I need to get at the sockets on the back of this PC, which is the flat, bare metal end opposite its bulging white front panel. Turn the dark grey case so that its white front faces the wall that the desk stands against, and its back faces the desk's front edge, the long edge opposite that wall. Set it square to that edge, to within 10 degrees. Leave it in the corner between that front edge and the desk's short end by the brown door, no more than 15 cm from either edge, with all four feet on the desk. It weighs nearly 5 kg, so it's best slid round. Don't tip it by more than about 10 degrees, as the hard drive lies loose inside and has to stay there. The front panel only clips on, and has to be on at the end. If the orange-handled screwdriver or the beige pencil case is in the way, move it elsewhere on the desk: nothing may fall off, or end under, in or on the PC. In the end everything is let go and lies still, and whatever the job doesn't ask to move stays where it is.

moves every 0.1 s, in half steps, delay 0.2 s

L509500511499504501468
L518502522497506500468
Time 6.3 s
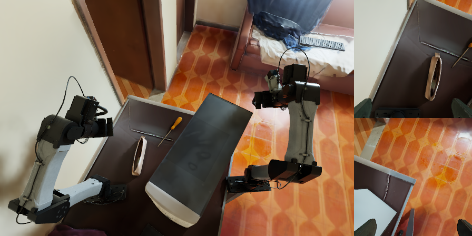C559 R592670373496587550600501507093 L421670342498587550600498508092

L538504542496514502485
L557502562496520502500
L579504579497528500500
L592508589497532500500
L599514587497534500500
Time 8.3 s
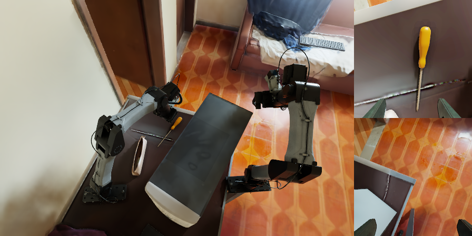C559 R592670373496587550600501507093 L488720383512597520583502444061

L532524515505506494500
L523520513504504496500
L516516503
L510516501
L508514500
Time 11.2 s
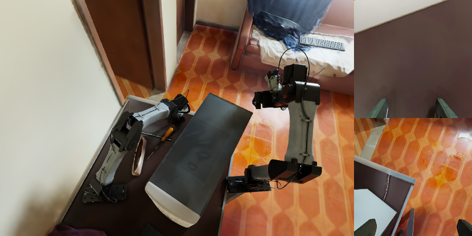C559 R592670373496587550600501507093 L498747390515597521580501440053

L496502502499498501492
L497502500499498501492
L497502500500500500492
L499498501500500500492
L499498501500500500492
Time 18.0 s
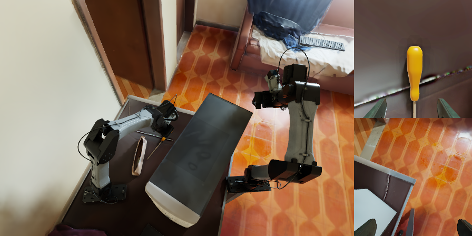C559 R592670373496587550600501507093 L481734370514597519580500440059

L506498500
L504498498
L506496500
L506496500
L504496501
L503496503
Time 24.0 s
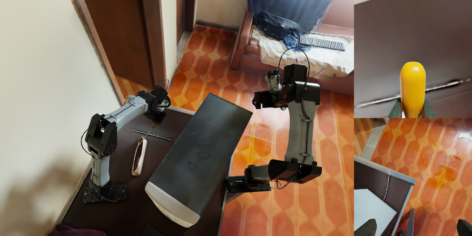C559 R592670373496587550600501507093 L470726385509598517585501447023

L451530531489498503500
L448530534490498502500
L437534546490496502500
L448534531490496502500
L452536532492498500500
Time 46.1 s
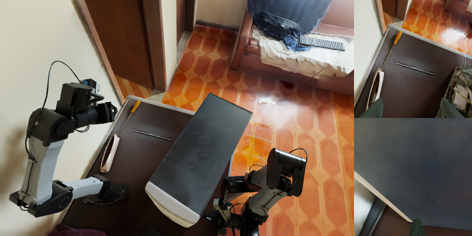C559 R524731268405524520529543586000 L433651350519574565597477497066

R499496504
R500498503
hold
hold
hold
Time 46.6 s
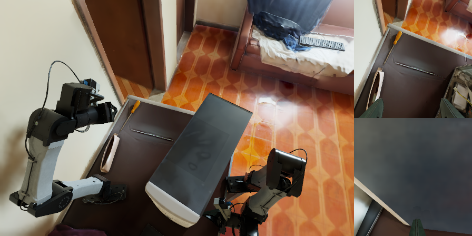C559 R524730269405522522529542586000 L433651350519574565597477497066

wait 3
R492494506499504501500 L519486488506508497500
R480490517497506503500 L534474477508514494500
R480480522498514509500 L546462466512522489500
R487478526505516510500 L546458464511522488500
R489472525502518513500 L541462467511520488500
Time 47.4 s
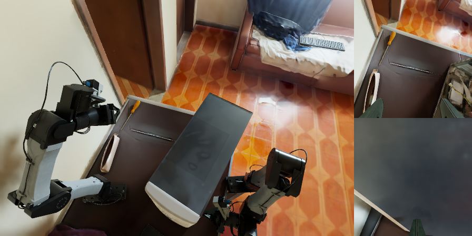C559 R522729271405520525532545583000 L439648346528571565596475486066

R482472526503520511500 L544466467508520488500
R472474528503524511500 L548468465506522487500
R466474529501526511500 L544470469505522488500
R458474532501528511500 L544474467502522489500
R448472534501532511500 L548474462501526487500
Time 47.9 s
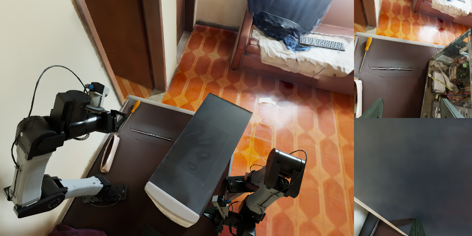C559 R522729272405520526532544584000 L449640337547563562588469465066

R431466540495538514500 L545476462499524489500
R428468535498536511500 L547478456497526489500
R417460541492540515500 L548480452497530489500
R409458539492540515500 L547488456494528492500
R405458530495538514500 L548490452493528493500
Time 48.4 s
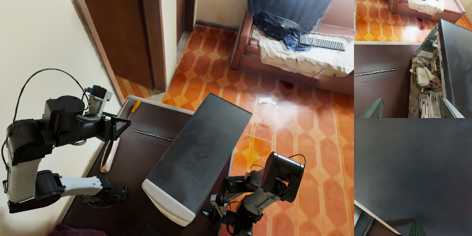C559 R520731275407520531536541584000 L456633327564556553576464447066

R432468528500528508500 L548488447493530493500
R446478524503520506500 L543492450491528495500
R442478526499522507500 L541494445491528495500
R429478531496524507500 L542494438490530496500
R411468536489528515500 L537496441490528496500
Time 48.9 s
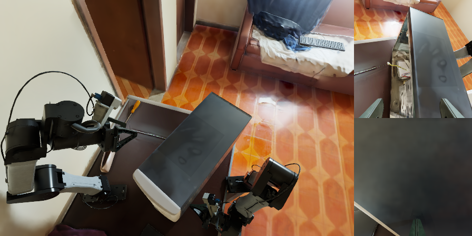C559 R512729277411517542545541579000 L463630318575554538562459433066

R411470530493526510500 L532498440490528499500
R429476528497520506500 L529500435490530499500
R443484524497516503500 L529500435490528499500
R442484526496516504500 L529504429490528502500
R435482530492518506500 L527506428490528505500
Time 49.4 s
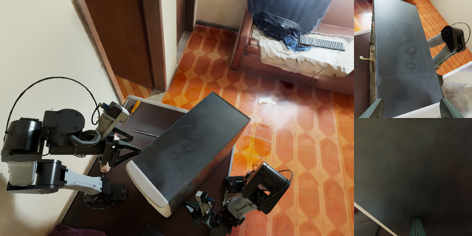C559 R503728281415514550551543575000 L469628303584553515542455421066

R428484529493518507500 L526508429490526505500
R410476540486524512500 L523512429492526506500
R396470541484524515500 L519512425492526506500
R390468533482520516500 L517514424492524509500
R500500500500500500500 L500500500500500500500
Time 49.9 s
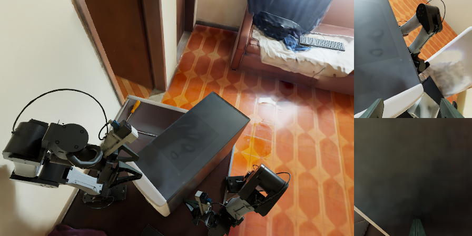C559 R504732284418515555556533576000 L473629286583555492523452415066

R500500500500500500500 L500500500500500500500
R496486496490502508500 L496498499
R495488490492500506500 L501502490
R495486488490498508500 L506504497
R492484488489500509500 L504506498
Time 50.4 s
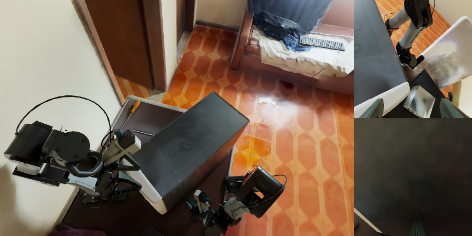C559 R504733286419515557559531575000 L473629283582555487520451415066

R491484489490500508500 L504504498
R491480489486498509500 L509514484500502506500
R487474491482498511500 L511520470498506509500
R490472496484502512500 L516532452498508514500
R493476499486506512500 L520544442497508519500
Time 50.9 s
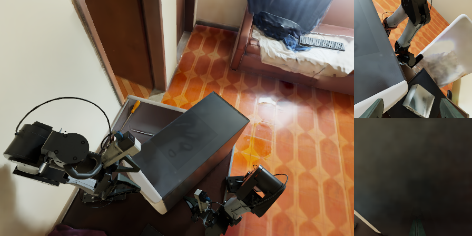C559 R504731286420514558559535573000 L473629279581556484516451414066

R490484499489504509500 L517540464499502516500
R488478505488508513500 L518540462501500517500
R488474511489512515500 L519538452499502516500
R488474508491510513500 L515534465501500514500
R481474510491510513500 L518538462499500516500
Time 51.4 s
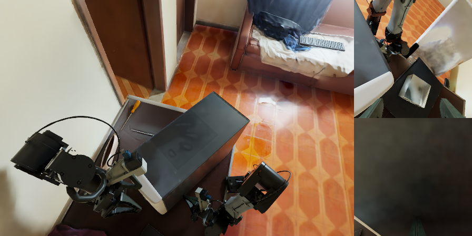C559 R504730287421514559559538571000 L474634268574562475511452413066

R477474514492512512500 L515540454501502517500
R471474517492512512500 L511536464501500514500
R464474522492514512500 L515544460504500517500
R457474526491514510500 L516546452504500517500
R451476531492516509500 L517556440505502521500
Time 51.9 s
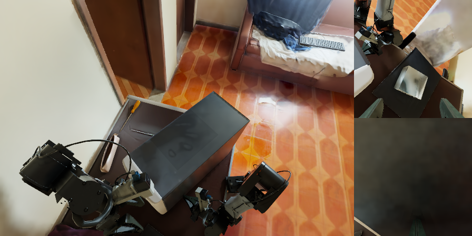C559 R504730287421514559559540570000 L475639259568567471510452413066

R447472538491520510500 L519564437507502522500
R442474537492520512500 L520568440508500524500
R447474535492520512500 L515568444510500522500
R435470549489524515500 L516574450512498522500
R434472543492522512500 L516578452514496521500
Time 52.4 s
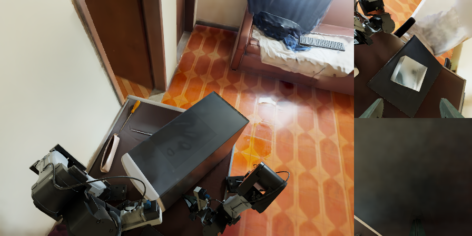C559 R503730288421514560560539569000 L477648247558575469510456411066

R435470549491524513500 L515584460517492520500
R431470543491522513500 L517588464518490519500
R421464555488526516500 L517592475522488517500
R423468546491522513500 L515594486523486516500
R398452559483530525500 L510596501528484514500
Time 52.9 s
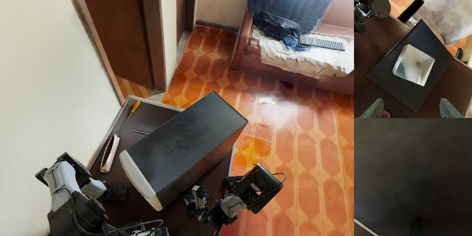C559 R503732290423515562563534570000 L477664237545586477514468406066

R409464550489524515500 L510596509529482513500
R418466552491522513500 L512594516530482508500
R419468545492518512500 L510594522532482507500
R441474538493514510500 L507592531533482505500
R433468545492518515500 L506590535534482504500
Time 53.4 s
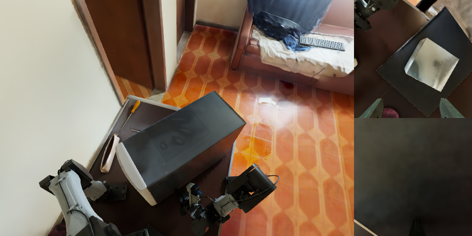C559 R495730295429513569568540562000 L477681238537593495523486404066

R433472539493516510500 L508590539534484501500
R412456553487522521500 L505588542534484501500
R500500500500500500500 L500500500500500500500
R500500500500500500500 L500500500500500500500
R501502496 L501494499
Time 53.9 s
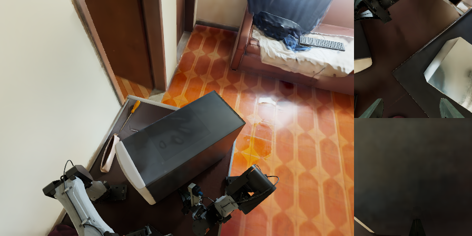C559 R498733295429513570569535563000 L477694243533594512529503404066

R504506493504496496500 L499510504
R502502491 L499510504
R504504493 L499510504
R505506494503496494500 L499510504
R505506494503496494500 L499510504
